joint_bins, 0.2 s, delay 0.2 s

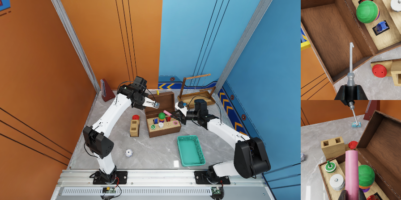R joints 15 82 52 -3 -52 -27, 324 -81 197, 28 89 -35, 95 -31 -3, 16. L joints -29 102 111 -68 4 85, 374 93 259, 41 -30 -86, -81 32 -50, 16. Camera -127 59 879, 65 1 -76, 0 -100 -1

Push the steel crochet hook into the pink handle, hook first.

128 128 128 128 128 128 0 122 129 123 134 126 125 1
